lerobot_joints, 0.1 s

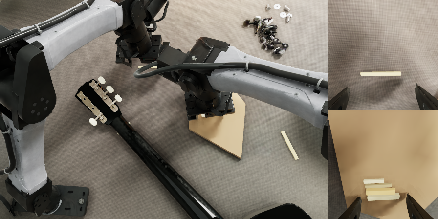R joints 60 142 124 -76 0 50, 230 2 32, -4 -5 -100, 18 -98 5, 62. L joints -31 130 104 -65 1 -29, 370 175 37, -1 0 -100, -3 -100 0, 91. Camera 8 -6 706, 32 17 -93, 7 -98 -16
{"right_j1.pos": 60.2, "right_j2.pos": 141.5, "right_j3.pos": 123.5, "right_j4.pos": -76.1, "right_j5.pos": 0.4, "right_j6.pos": 50.1, "right_grip.pos": 67, "left_j1.pos": -31.1, "left_j2.pos": 130.2, "left_j3.pos": 104.5, "left_j4.pos": -65.4, "left_j5.pos": 0.8, "left_j6.pos": -29.3, "left_grip.pos": 99}

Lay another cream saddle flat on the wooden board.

{"right_j1.pos": 60.1, "right_j2.pos": 134.7, "right_j3.pos": 121.3, "right_j4.pos": -75.7, "right_j5.pos": 0.5, "right_j6.pos": 46.7, "right_grip.pos": 68, "left_j1.pos": -31.1, "left_j2.pos": 130.2, "left_j3.pos": 104.5, "left_j4.pos": -65.4, "left_j5.pos": 0.8, "left_j6.pos": -29.3, "left_grip.pos": 100}
